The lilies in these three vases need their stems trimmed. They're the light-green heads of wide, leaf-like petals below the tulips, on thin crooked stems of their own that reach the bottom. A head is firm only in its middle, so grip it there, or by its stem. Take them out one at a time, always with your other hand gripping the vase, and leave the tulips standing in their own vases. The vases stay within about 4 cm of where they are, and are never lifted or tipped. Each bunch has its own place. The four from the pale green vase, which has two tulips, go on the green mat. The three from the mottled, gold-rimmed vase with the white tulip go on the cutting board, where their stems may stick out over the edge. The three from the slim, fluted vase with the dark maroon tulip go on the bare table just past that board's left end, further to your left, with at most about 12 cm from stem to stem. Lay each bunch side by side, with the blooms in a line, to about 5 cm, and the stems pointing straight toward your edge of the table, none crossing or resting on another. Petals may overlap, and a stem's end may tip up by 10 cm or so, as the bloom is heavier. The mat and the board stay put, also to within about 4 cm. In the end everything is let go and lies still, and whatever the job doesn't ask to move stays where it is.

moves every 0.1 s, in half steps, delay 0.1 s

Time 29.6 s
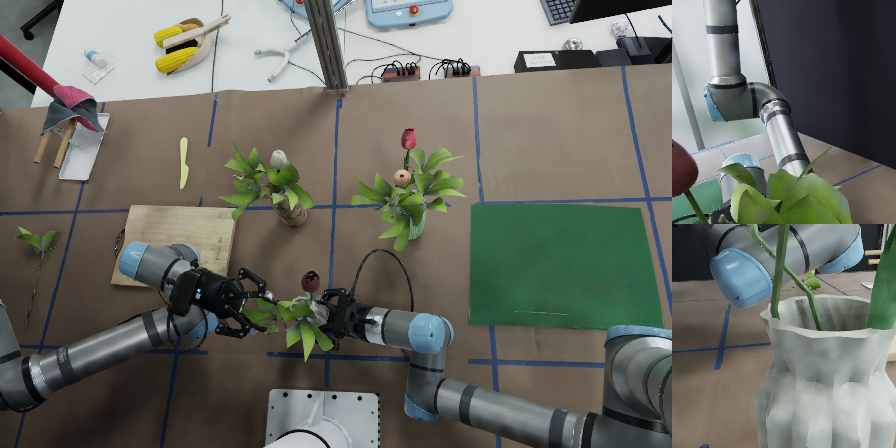C569 R445756285410541518520500598059 L441710276592517464461521411055

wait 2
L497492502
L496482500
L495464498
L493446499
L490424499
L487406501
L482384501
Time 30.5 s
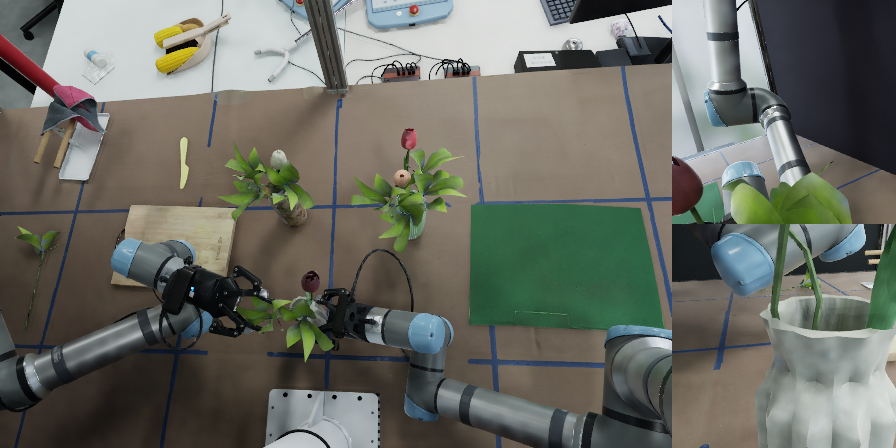C569 R445756285410541518520500598059 L439703276592517464460521411055

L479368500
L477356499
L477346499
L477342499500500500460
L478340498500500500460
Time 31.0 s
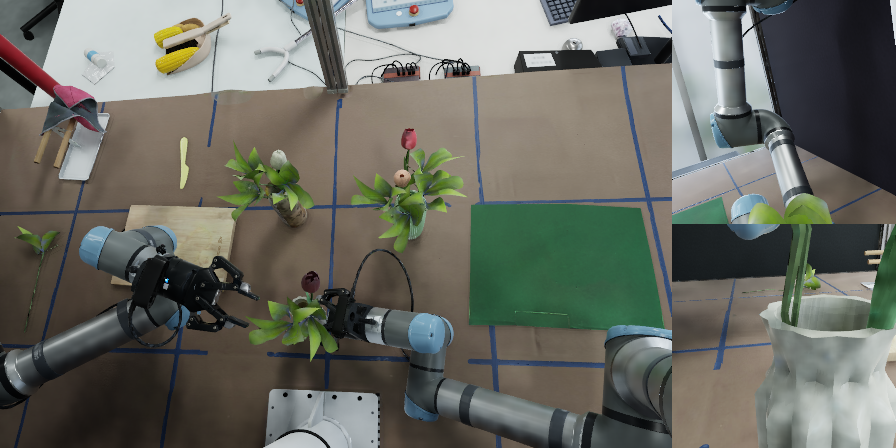C569 R445756285410541518520500598059 L436685276592517464460521411047

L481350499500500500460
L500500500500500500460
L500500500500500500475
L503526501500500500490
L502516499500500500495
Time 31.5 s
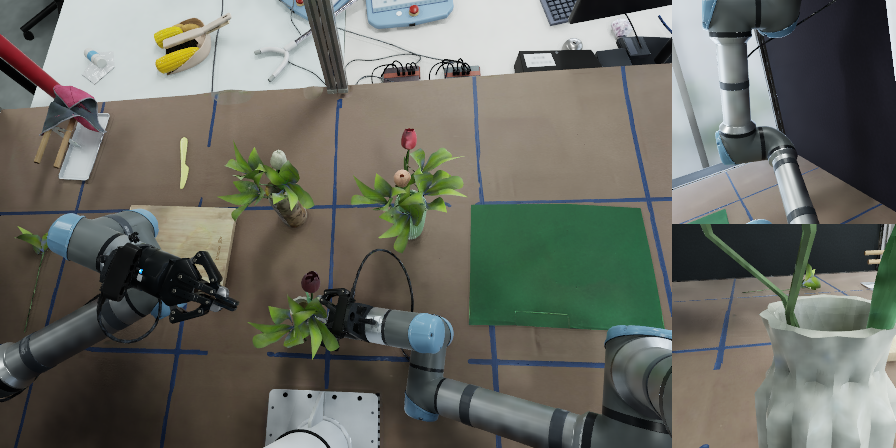C569 R445756285410541518520500598059 L435672277591518464460521411002

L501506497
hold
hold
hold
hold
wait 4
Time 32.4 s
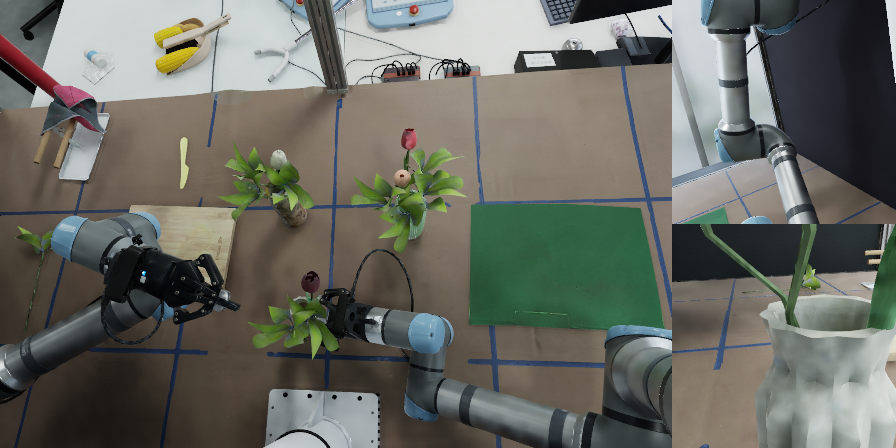C569 R445756285410541518520500598059 L435673276591518464460521411000

hold
L497518499500490504514
L496536497501480506500
L493562492502468512540
L490582487505458518540
L486604480509448525540
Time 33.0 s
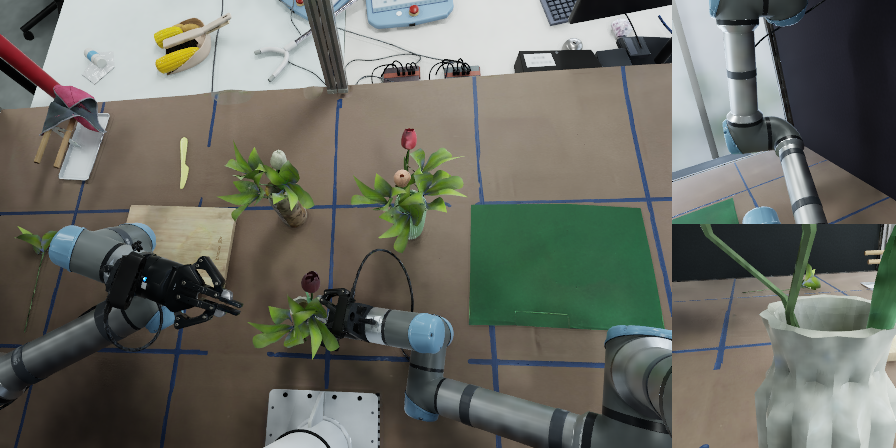C569 R445756285410541518520500598059 L434678276594520472468520407015

L483622473512440530540
L478626469514440533540
L474624466515442535539
L473610465516448532531
L475596464514454529525
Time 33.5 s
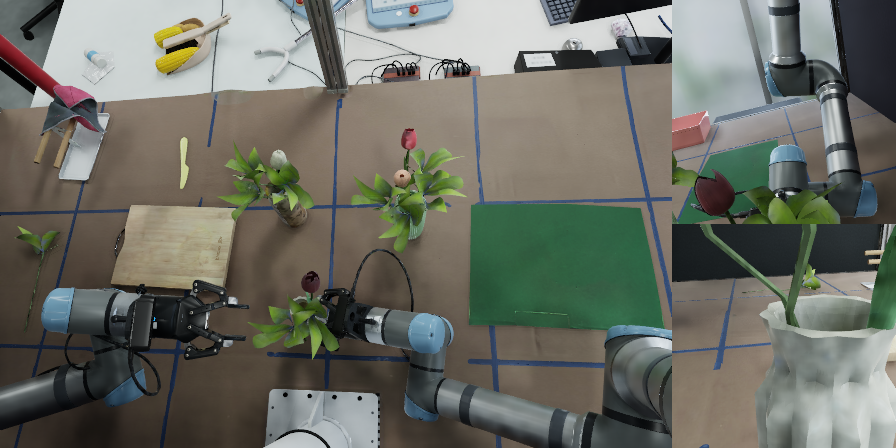C569 R445756285410541518520500598059 L432695271594535503494523403062

L480568472512468521516
L485544481508480514500
L490524490505490509500
L494512494503496505500
L496506497
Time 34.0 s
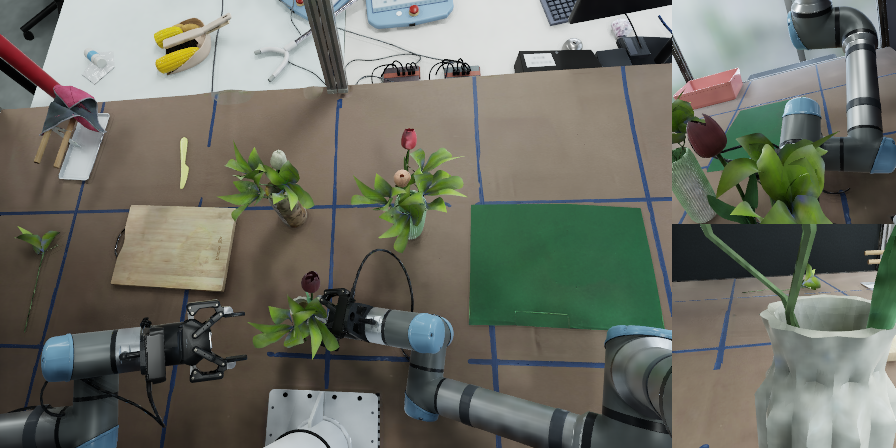C569 R445756285410541518520500598059 L430703268589543517505527404079

hold
hold
hold
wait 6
L503498510496510497500
L504496516495520496500
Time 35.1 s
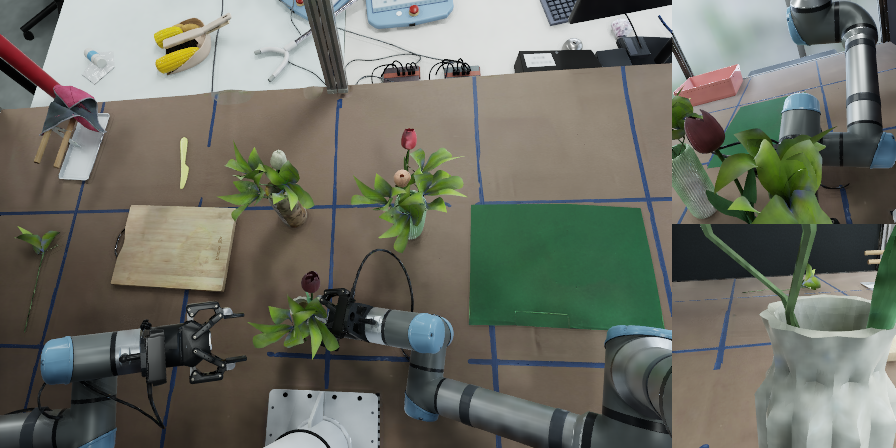C569 R445756285410541518520500598059 L430704268588544517505528404079

L506494527491534496500
L506494536490546494500
L507492542487556493500
L510492547485564494500
L519498542485564494505
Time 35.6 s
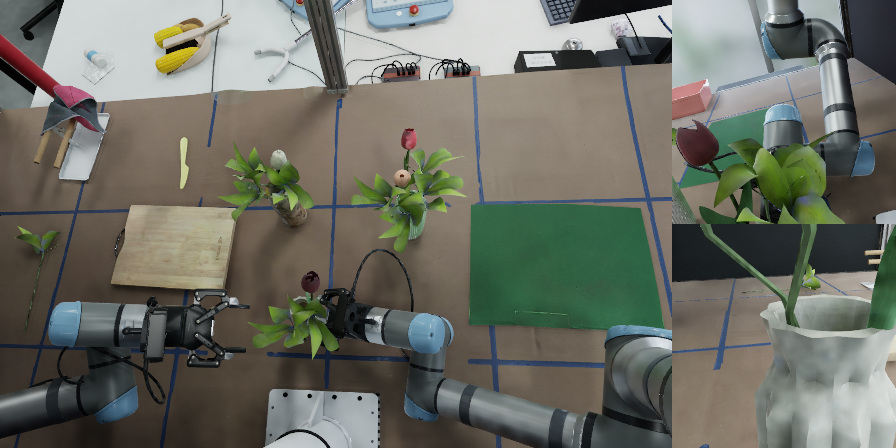C569 R445756285410541518520500598059 L431703272591541495485522404079

L527502535486560496505
L538510522489550497505
L548514512492540498505
L558520497495526498500
L566526486497516499500
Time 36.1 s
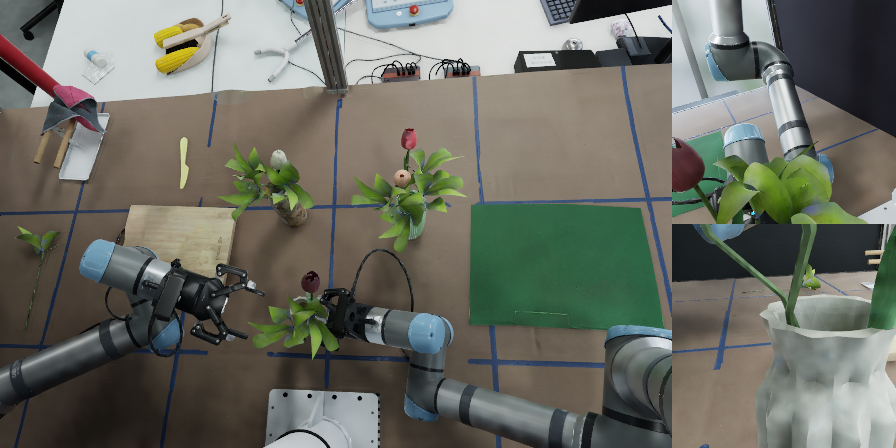C569 R445756285410541518520500598059 L437704276587538468460517410084

L564526480499508498500
L564528475
L556526478
L548522480
L539518483
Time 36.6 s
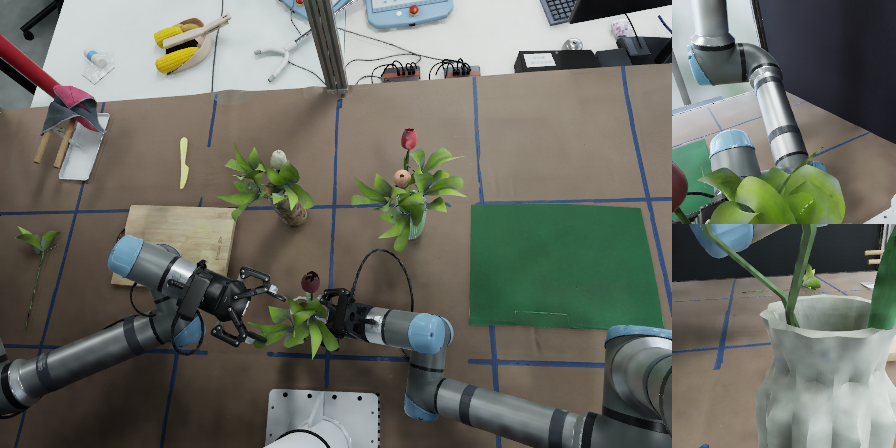C569 R445756285410541518520500598059 L445708274586537465457517411084

L532514487
L522510490500500500460
L514506492500500500460
L509504495500500500460
L505504497
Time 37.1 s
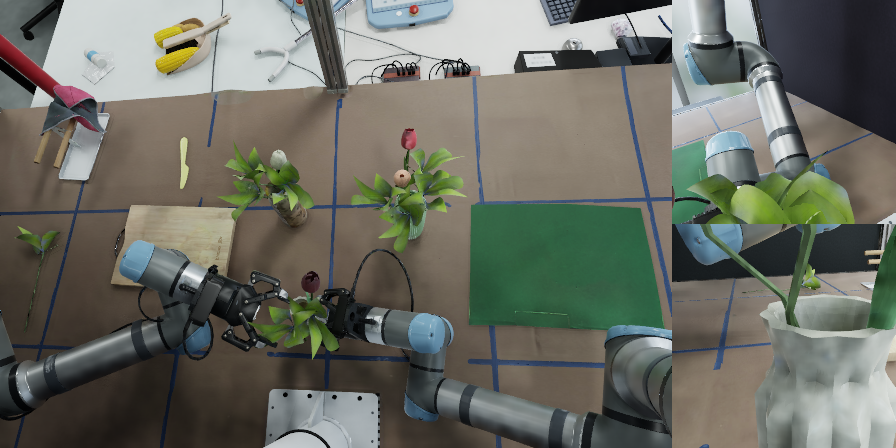C569 R445756285410541518520500598059 L449709272586537465457517411072

L503502498500500500460
L503502498500500500460
L503502498500500500460
L502502499500500500460
hold
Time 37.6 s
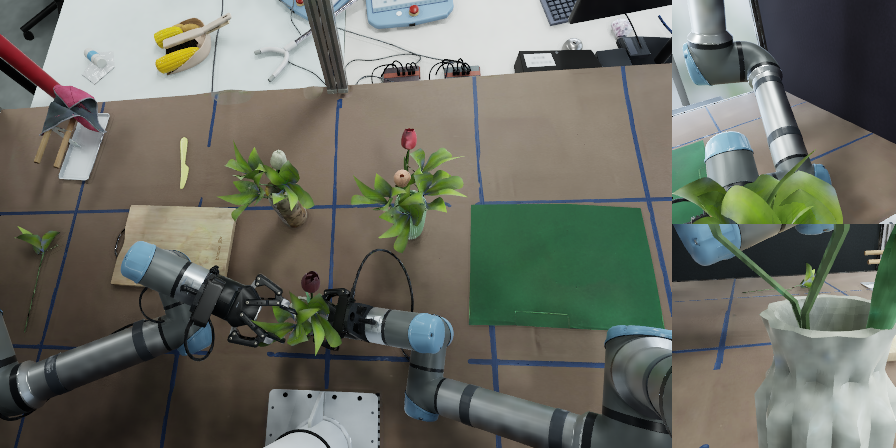C569 R445756285410541518520500598059 L449709272586537465457517412056

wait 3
L500492500
L502482499
L503464498
L504446495
L504422495
L506402494
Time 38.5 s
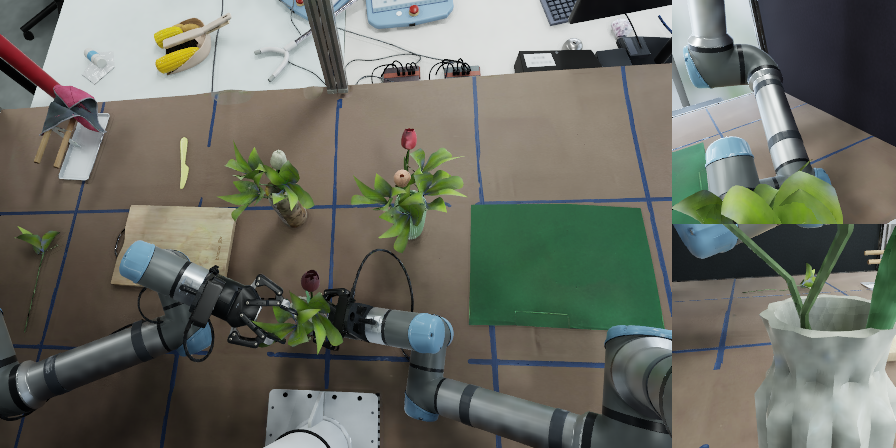C569 R445756285410541518520500598059 L450705271586537465457517411056

L508382493
L509368492
L512354493
L514344492
L513340490
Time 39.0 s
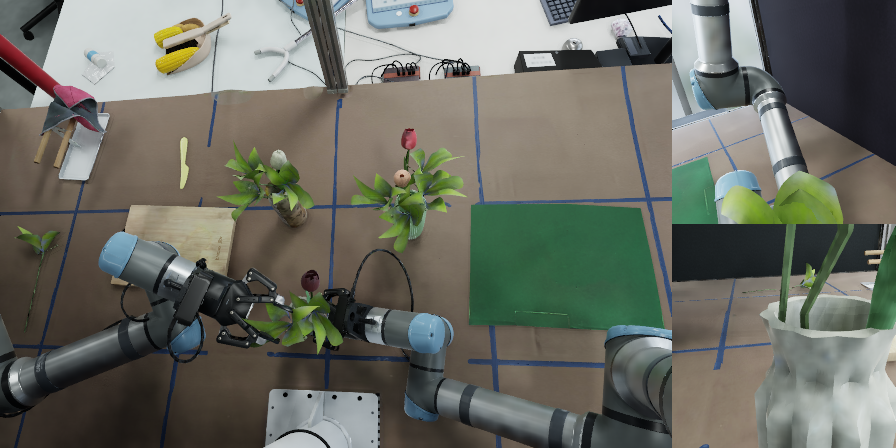C569 R445756285410541518520500598059 L452687270586537465457517411056

L511336491
L509346492
L508356493
L503376494
L502392495
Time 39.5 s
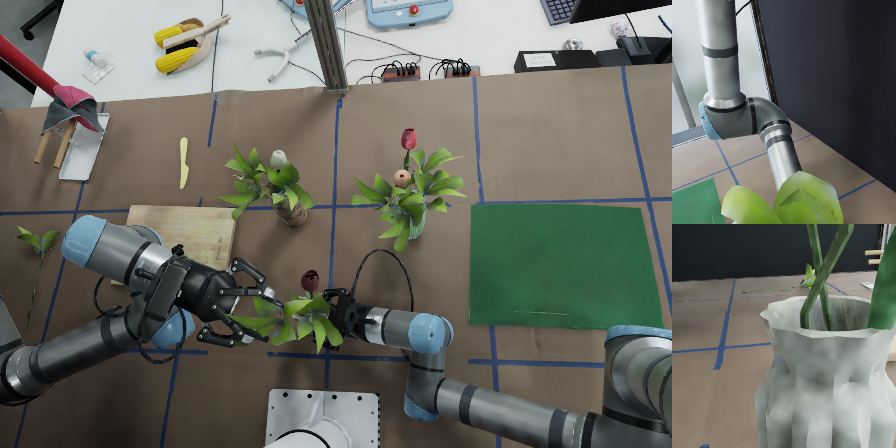C569 R445756285410541518520500598059 L454665269586537465457517411056

L500422496
L499448498
L499470498
L497482499
L497490499
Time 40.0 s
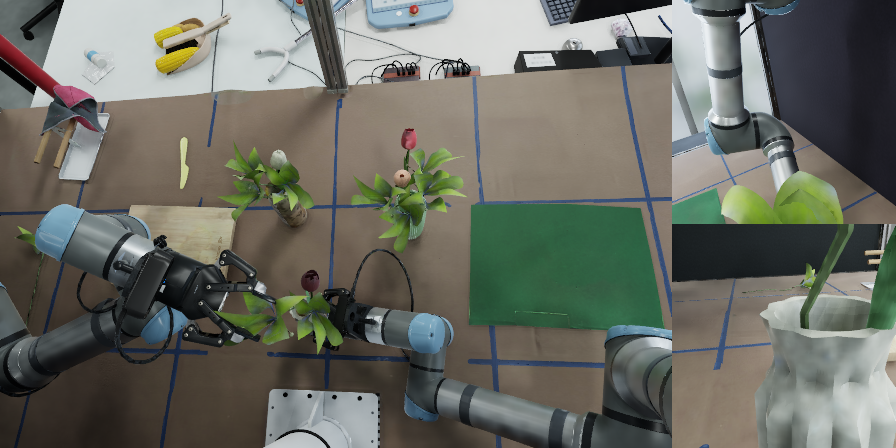C569 R445756285410541518520500598059 L454656269586537465457517411056

L497492499
L498494501
L500498500
hold
hold
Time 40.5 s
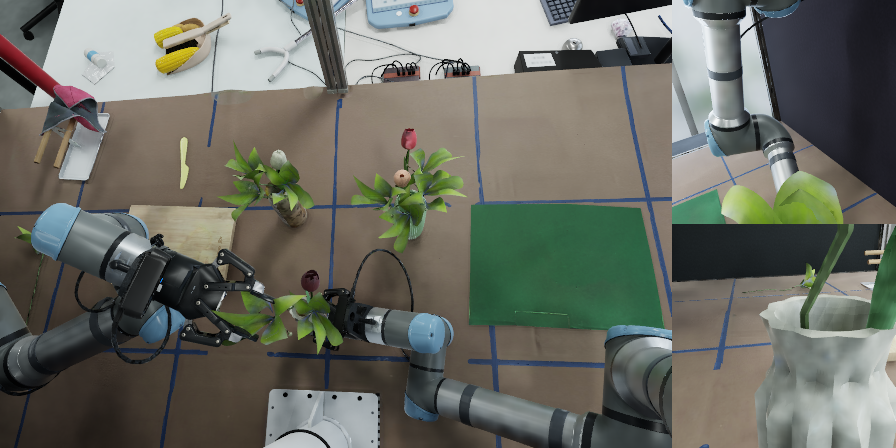C569 R445756285410541518520500598059 L454655269586537465457517412056

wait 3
L492494502499498503490
L483486507497496504490
L460490515493490508490
L439498525490484515490
L408516536486476520490
L381532546482470526490
L355554556478462531490
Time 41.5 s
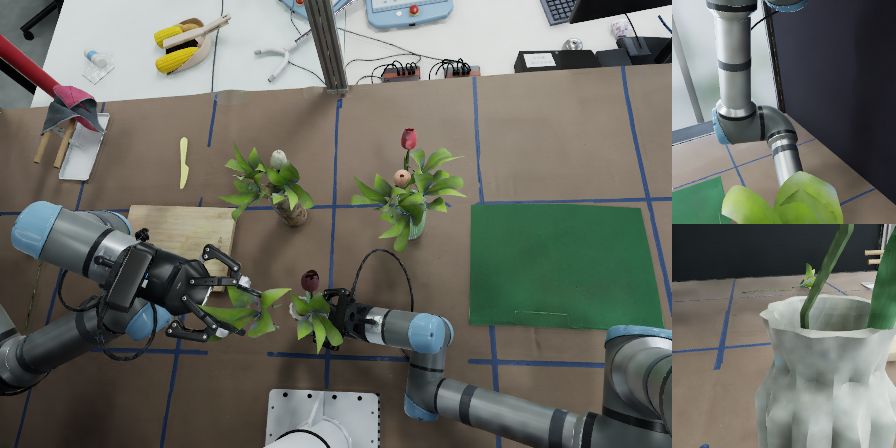C569 R445756285410541518520500598059 L446655272586541470463511408056

L337572564476458534490
L325584569473454538490
L317592571471452539490
L313596571471450539490
L310596570471450539490
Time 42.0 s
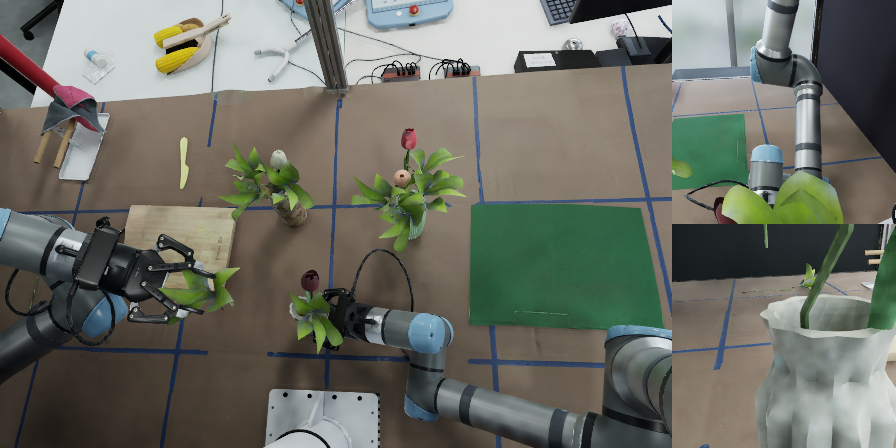C569 R445756285410541518520500598059 L421667282583554483484493402056

L307598569471450539490
L307598569471450539490
L307598569471450539490
L307600569471450539490
L307602569470450537490
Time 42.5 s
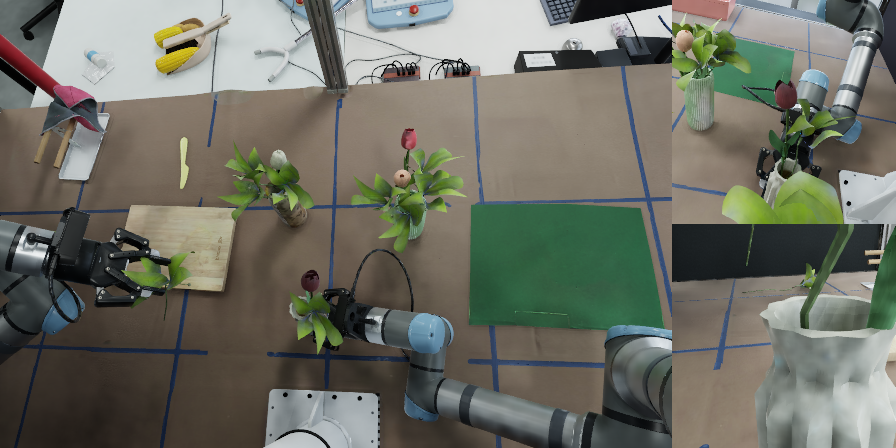C569 R445756285410541518520500598059 L393681293573568494512478403056

L307602569470450537490
L306602568470450537490
L306602568470450537490
L306600568470450537490
L305600566470450537490
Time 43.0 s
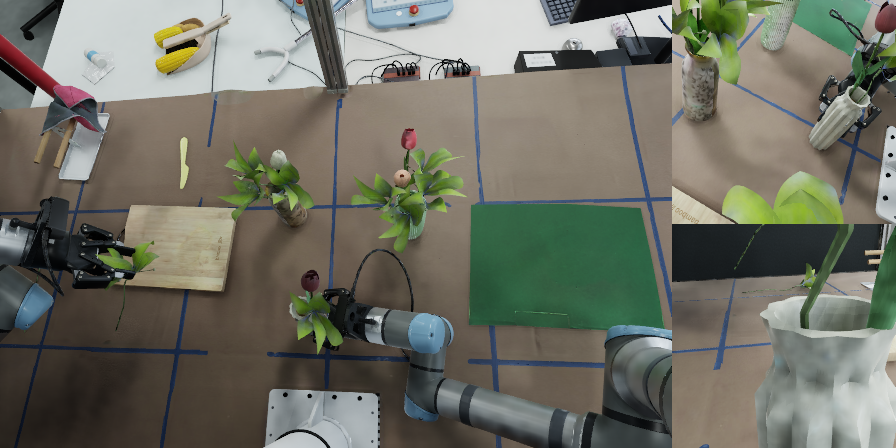C569 R445756285410541518520500598059 L364697304559581500541470414056

L305600566470452537490
L305600566470452537490
L307600565470452537490
L307600565470452537490
L306600563470450537490
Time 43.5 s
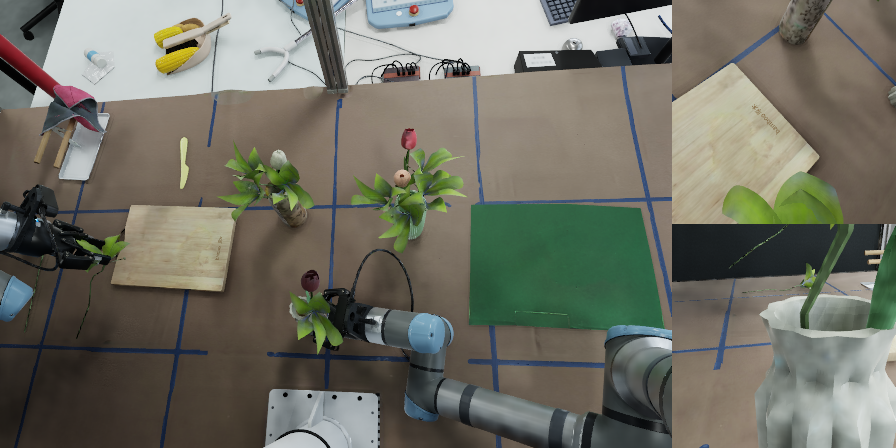C569 R445756285410541518520500598059 L336712314542591500567469432056

L304600564470450537490
L307598565470450537490
L307598565472452536490
L307596565472452536490
L307596565472452536490
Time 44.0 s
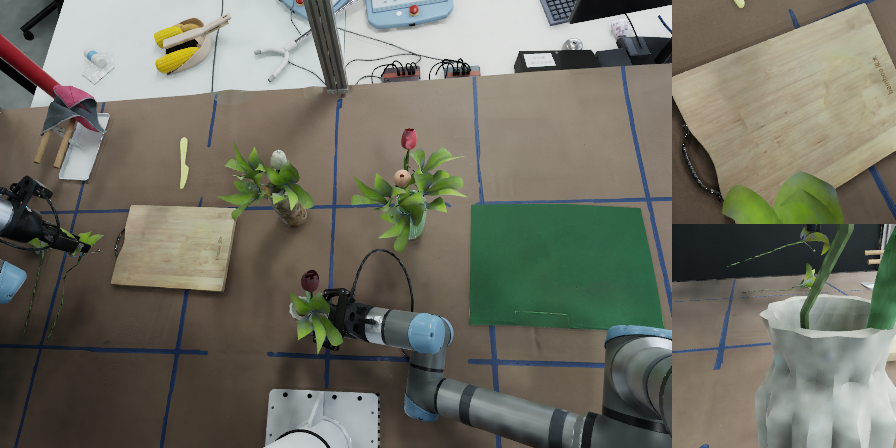C569 R445756285410541518520500598059 L307727324524597494586476456056

L307596565472452536490
L309596564472452536490
L320598560473454534490
L333600555474458531490
L359604547478464526490
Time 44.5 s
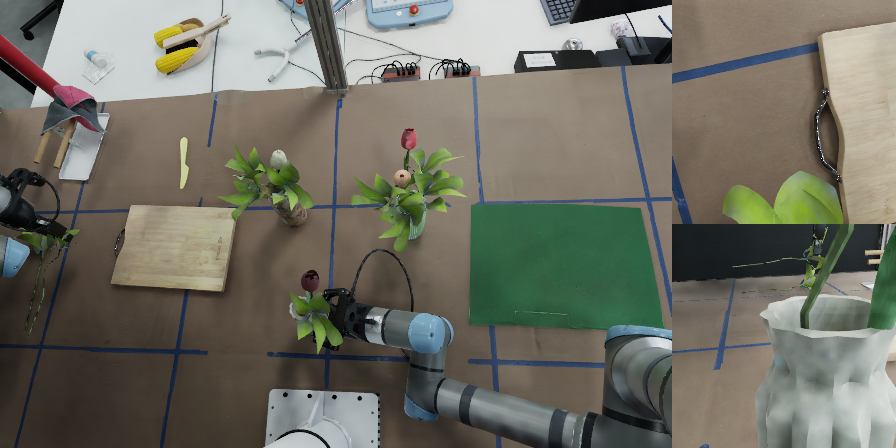C569 R445756285410541518520500598059 L279742334509598484598488481056

L380606540481470522490
L413606528486478517490
L438604521491484512490
L465598511495490507490
L481590506497494504490
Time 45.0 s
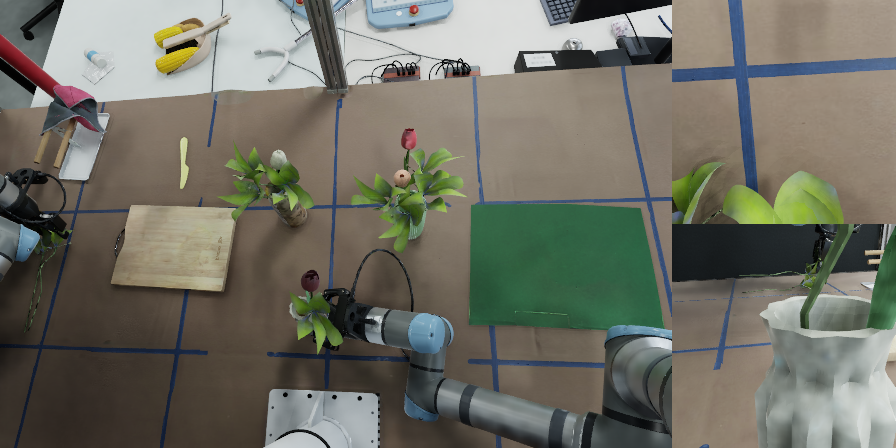C569 R445756285410541518520500598059 L264758339502597477600497495056

L490574503
L496562500
L497548499
L499536498
L500524500
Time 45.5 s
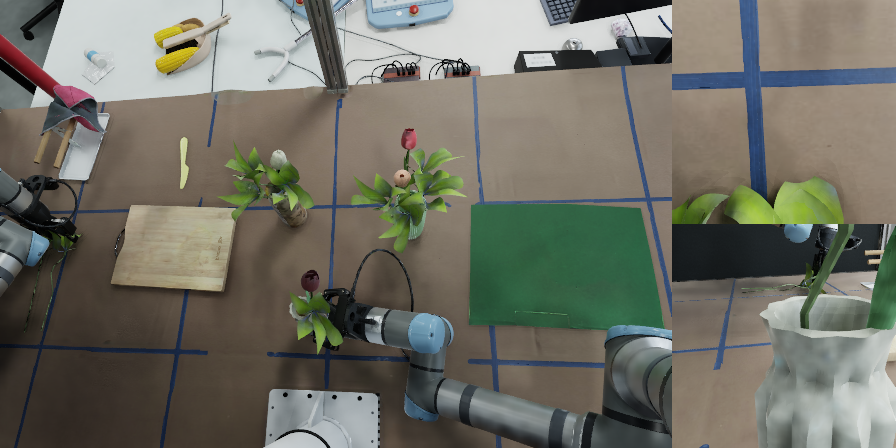C569 R445756285410541518520500598059 L263767339501597477600498496056

L500516500
L500508500
L500504500
hold
hold
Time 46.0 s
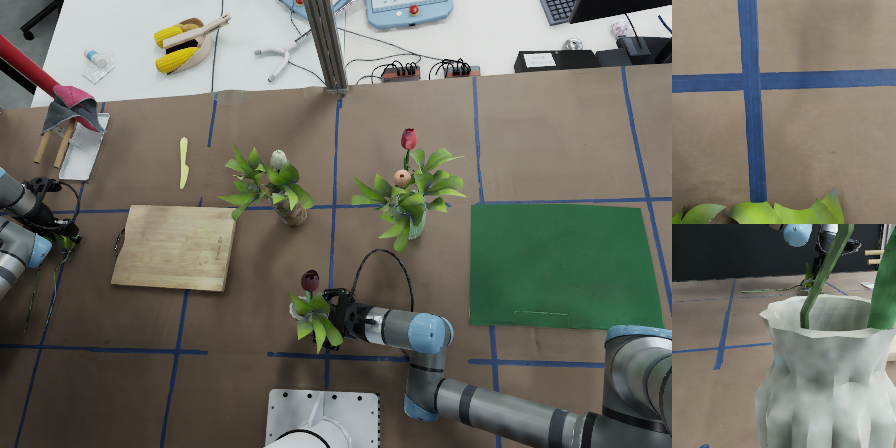C569 R445756285410541518520500598059 L263769339501597477600498496056

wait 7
L500500500500500500518
L500500500500500500518
L500500500500500500518
L500500500500500500518
L500500500500500500517
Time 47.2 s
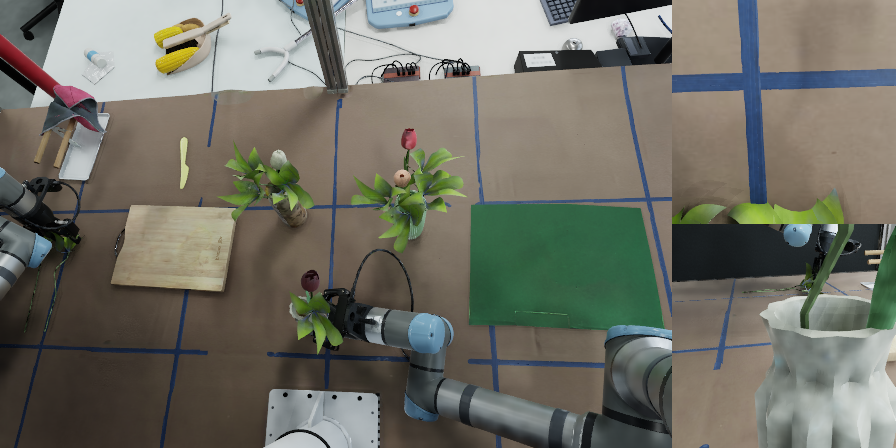C569 R445756285410541518520500598059 L263769339501597477600498496072

hold
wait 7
L500492500
L501484502
L499466503
L497448504
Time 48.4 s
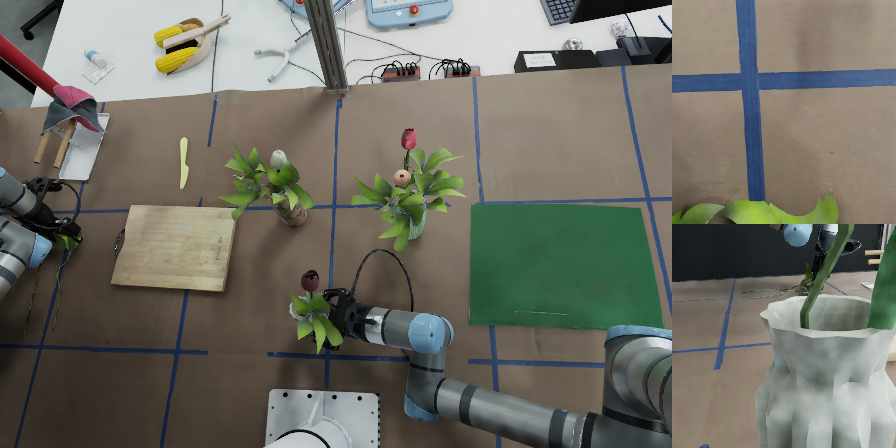C569 R445756285410541518520500598059 L263768340501597477600498496074

L504430503502502499500
L512414500503502498500
L535406492508508493500
L556400482513512490500
L591406470521518484491
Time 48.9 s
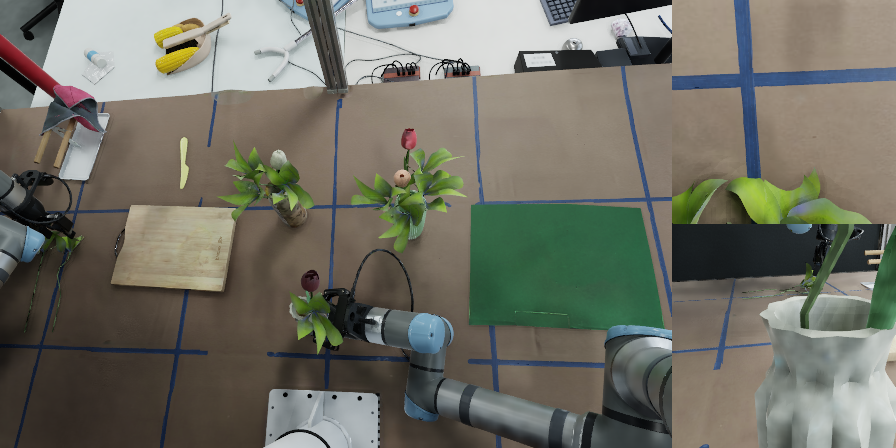C569 R445756285410541518520500598059 L266757340502598479600496494074

L621414457528524477491
L651424447534530471484
L676434438539536467484
L693440431542538465484
L701444426544540464487
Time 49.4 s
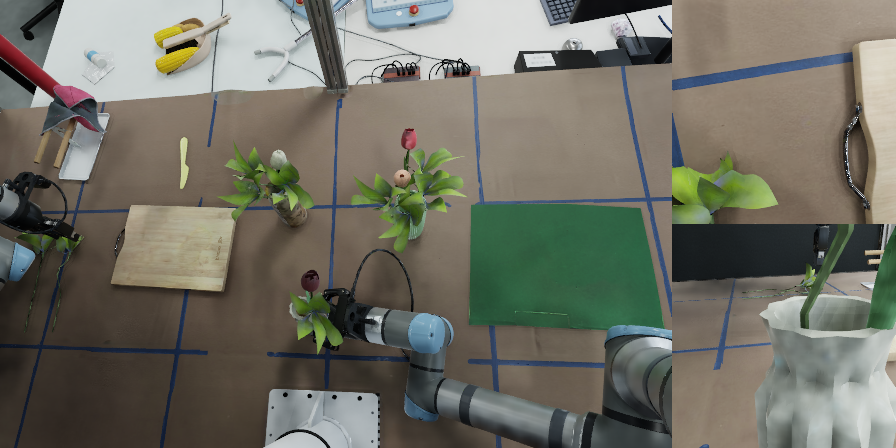C569 R445756285410541518520500598059 L286745333513599494596486478060

L708446424544540464486
L710446425544542464488
L711448427541542463486
L712448429541542463488
L711448427541540463486
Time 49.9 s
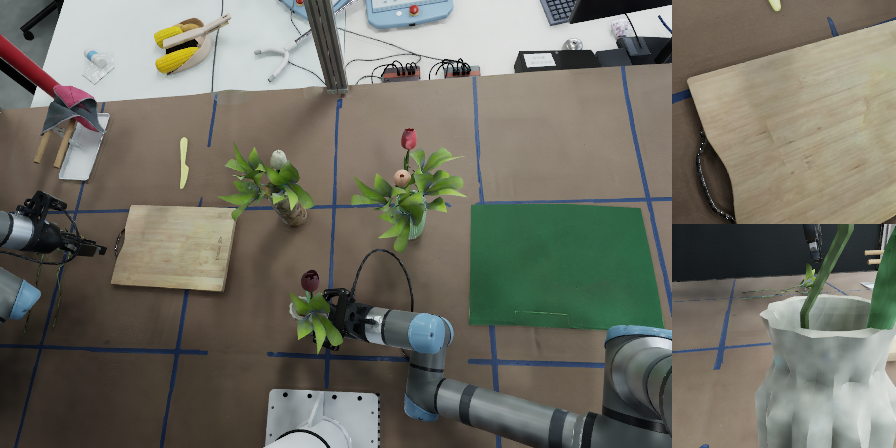C569 R445756285410541518520500598059 L318738323532594511585477453045

L711448427541540463488
L709448423544540464488
L707448420544538464489
L707448415545538466489
L705448412547538465491
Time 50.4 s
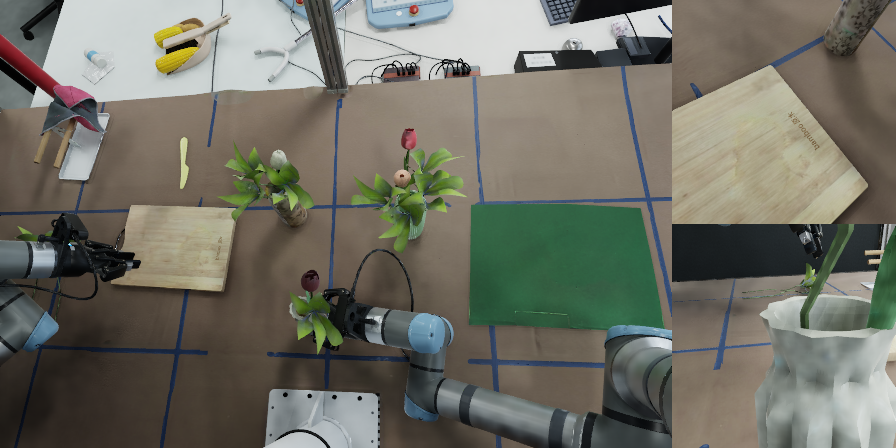C569 R445756285410541518520500598059 L350731312552583522568476431030

L704446410547536465490
L703446409547536465492
L700448406548536464492
L700448406549536465493
L701450405549536465500
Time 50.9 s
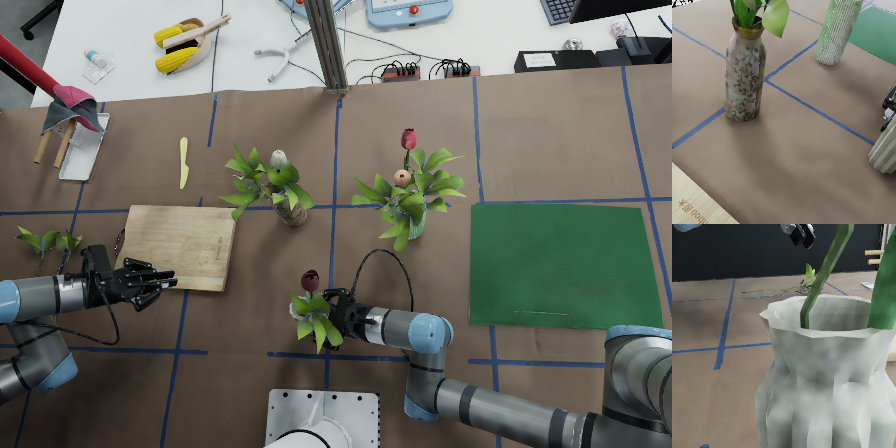C569 R445756285410541518520500598059 L380724299570565529549485414020

L700450403551534464500
L700454403549534465500
L699456404549534465500
L690466414546530467500
L682476423542528469500
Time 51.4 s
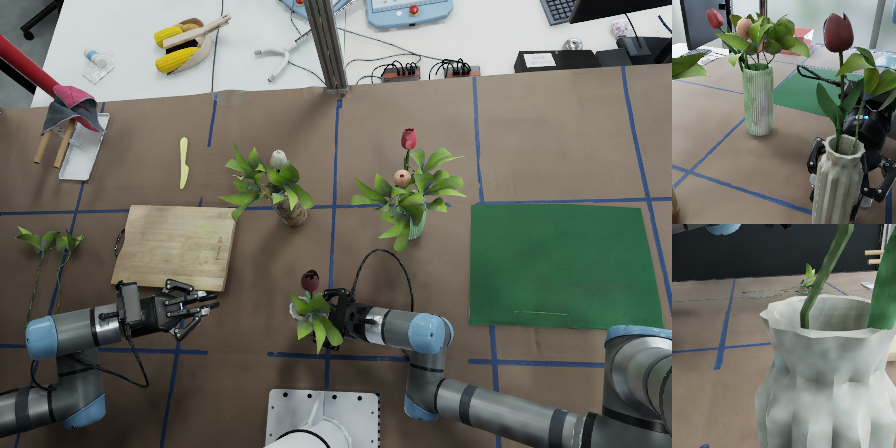C569 R445756285410541518520500598059 L411717284585543528531501405017

L661488439536522475500
L641496453529518479500
L612508471520512486500
L590514484513508490500
L561514493508504493500
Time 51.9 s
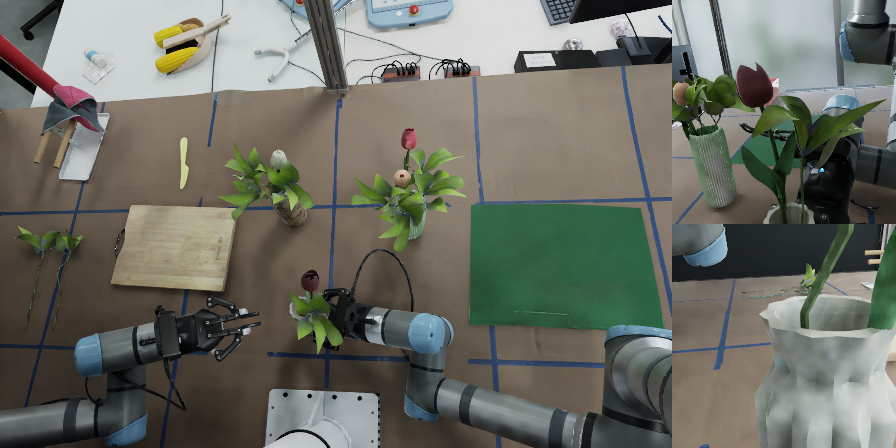C569 R445756285410541518520500598059 L432716277592529525522513403017

L537510497
L521506500
L509504500
hold
hold
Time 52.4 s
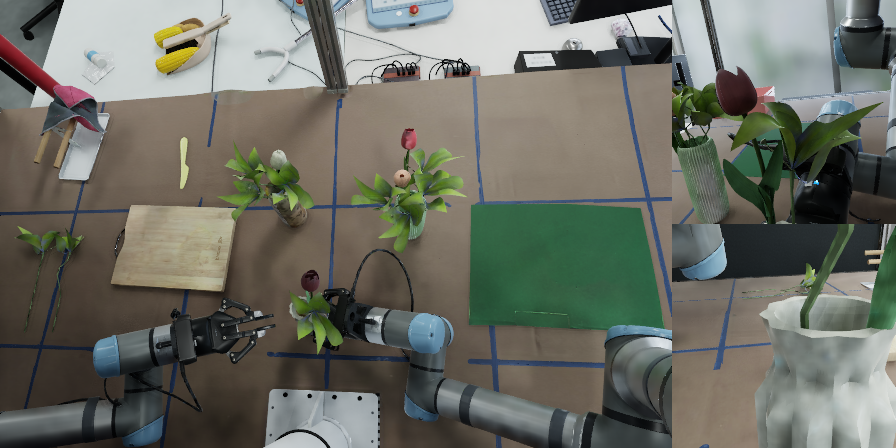C569 R445756285410541518520500598059 L437718276593527525521515403017

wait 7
L511502503
L523506508501496502500
L539510512504494503500
L553514516504492503500
L565518518505490502500
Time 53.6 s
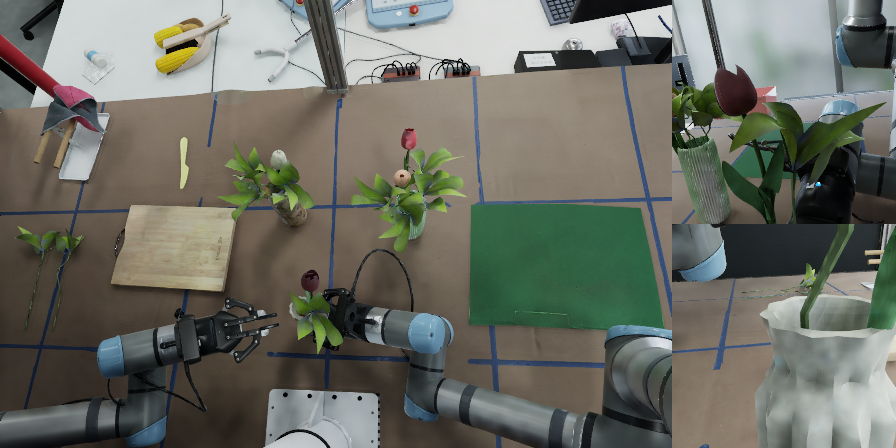C569 R445756285410541518520500598059 L440718277593527526523516404017

L574522521505490502500
L576522521505492502500
L577524523504492503500
L572522522504494503500
L565520521
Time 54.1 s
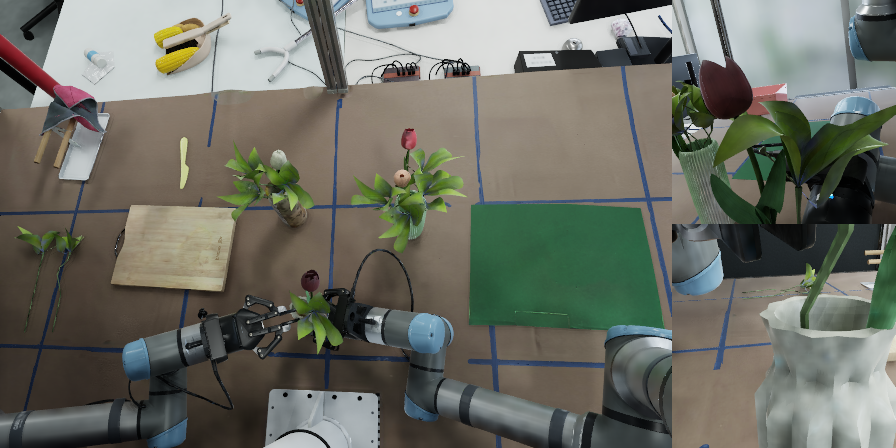C569 R445756285410541518520500598059 L451721281591527531527518405017

L556518519
L548514516
L538512515
L530508513
L519506510500500500483
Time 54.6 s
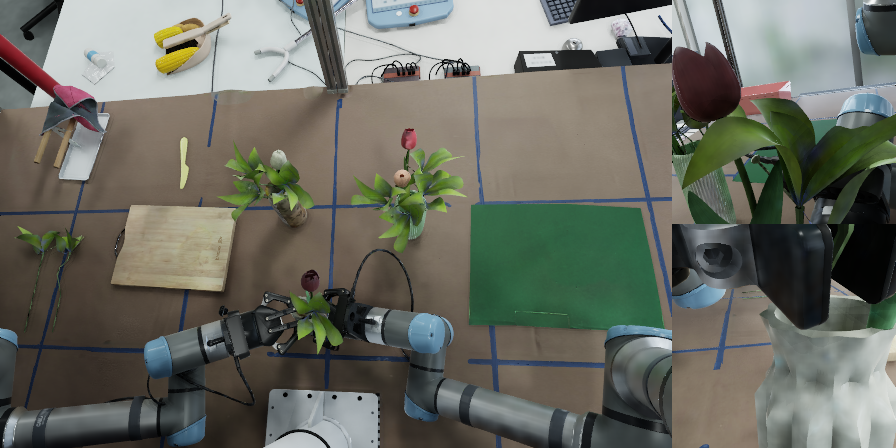C569 R445756285410541518520500598059 L458724283591527532528519406017

L513504507500500500483
L506502503500500500483
L504502503
L501500502500500500494
hold
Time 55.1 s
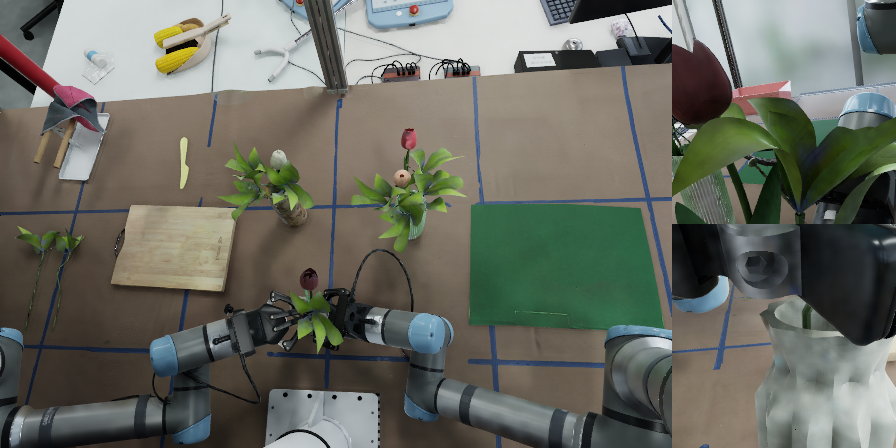C569 R445756285410541518520500598059 L460724283591527532528519406003

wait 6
L502492499
L503482498
L504464495
L505448493
L506426490
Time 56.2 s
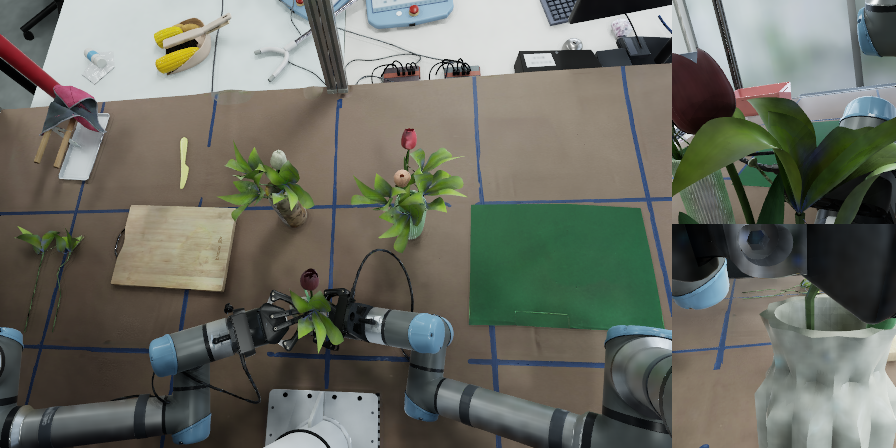C569 R445756285410541518520500598059 L460722283591527532528519406003

L507408487
L506386483
L509370479
L511358478
L510348476
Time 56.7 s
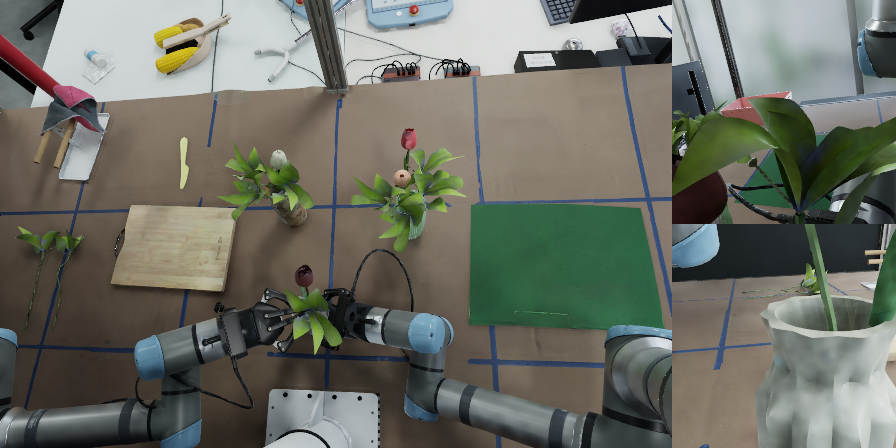C569 R445756285410541518520500598059 L462706281591527533528519406003

L511344478
L509342479
L507352480
L506362483
L504378486
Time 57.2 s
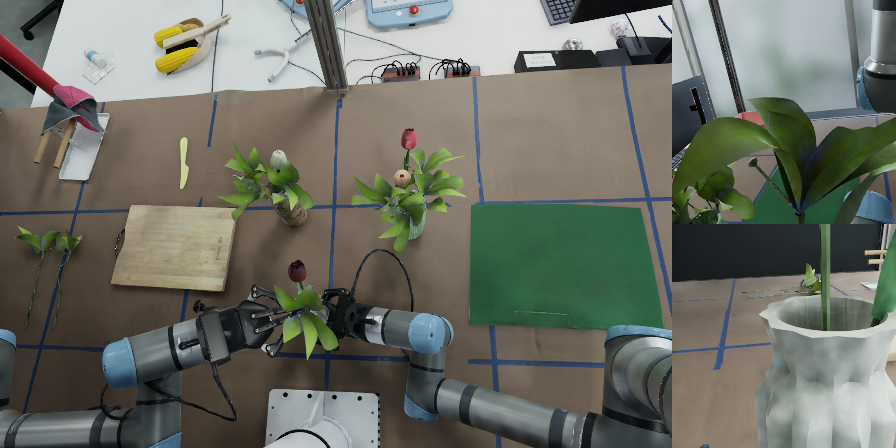C569 R445756285410541518520500598059 L463683279590527533528519406003

L503394489
L501424493
L502450495
L501472497
L500486500
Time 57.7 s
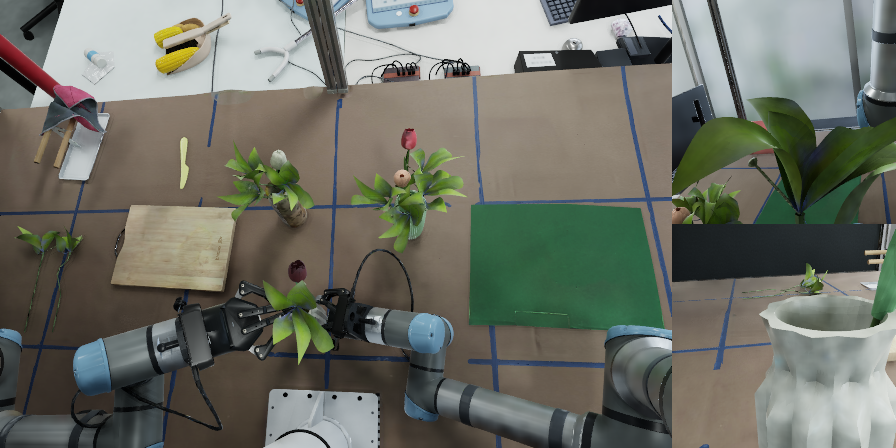C569 R445756285410541518520500598059 L464671277590527533528519406003

L500492500
L500496500
hold
hold
hold
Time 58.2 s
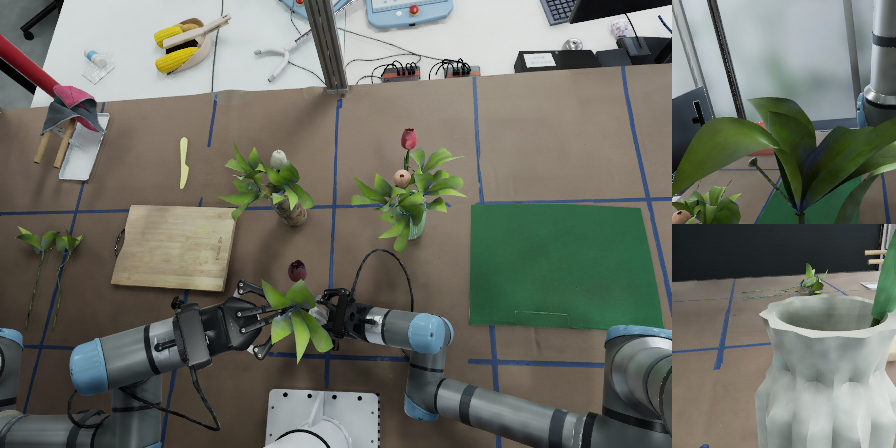C569 R445756285410541518520500598059 L464670277591527532528519406003

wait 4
L492492502498498501498
L482486505495496503498
L457490513490492506498
L434498521485486511498
L400518531477480515498
L373534539471474521498
R500502500500500500529 L344556549464470525498
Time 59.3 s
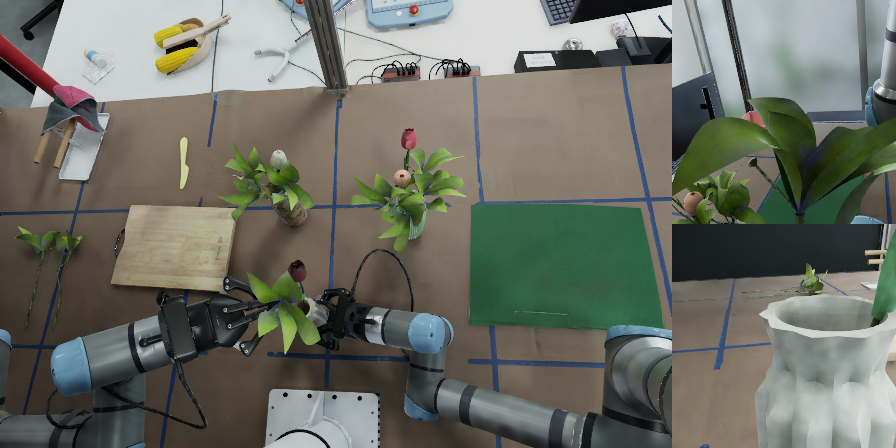C569 R445756285410541518520500598059 L455670280587534536533513407003

R500502500500500500529 L325572555458466528498
R500502500500500500529 L312584558457464529498
R502502499500500500529 L304592560455462530498
R508498498500500500527 L301596562455460530498
R517492497500500500510 L299598563455460530498
